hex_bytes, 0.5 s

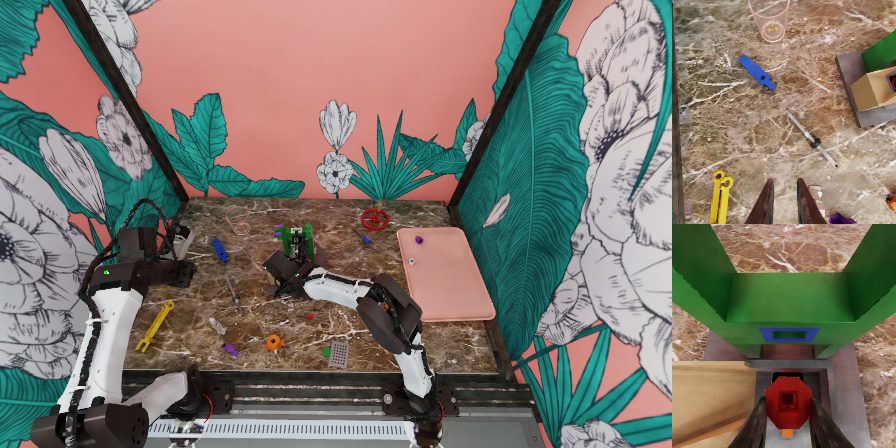R -106 819 484, -5 69 72, 100 2 5, 30. L -381 688 395, 10 82 56, 98 1 -18, 18. Camera 910, 1 78 63, 100 -2 0

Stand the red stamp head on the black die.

7E77FF8198058077EDFFF800800800800800800CF0
